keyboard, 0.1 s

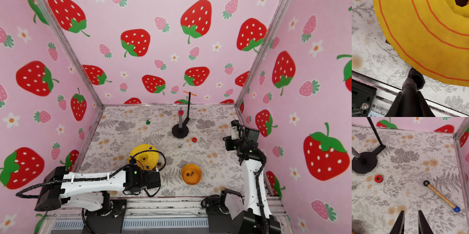R 286 690 419, -9 66 75, 99 0 11, 20. L -196 792 220, -17 94 31, 93 5 36, 22. Camera 898, -1 77 64, 100 1 0

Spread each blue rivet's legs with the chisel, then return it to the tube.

L> x10
